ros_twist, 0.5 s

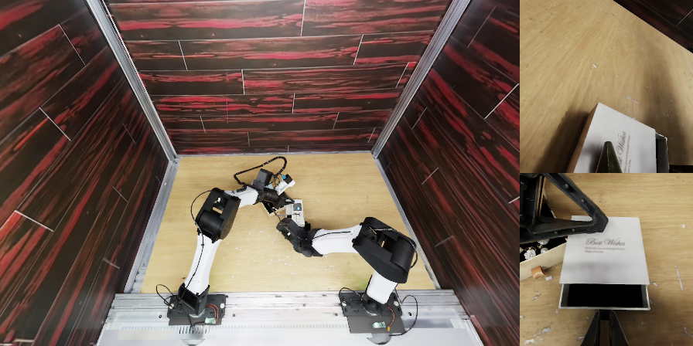R 306 -75 30, 77 -4 -63, -4 -100 3, 10. L 400 -68 49, -1 -88 -48, -89 -21 41, 0. Camera -112 61 892, 63 1 -78, -1 -100 -3

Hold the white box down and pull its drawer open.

right_twist: {linear: {x: -0.032, y: 0.002, z: 0.000}, angular: {x: 0.00, y: 0.00, z: 0.00}}
right_gripper: {position: 0.007}
left_twist: {linear: {x: 0.000, y: 0.000, z: 0.000}, angular: {x: -0.01, y: 0.00, z: 0.00}}
left_gripper: {position: 0.000}
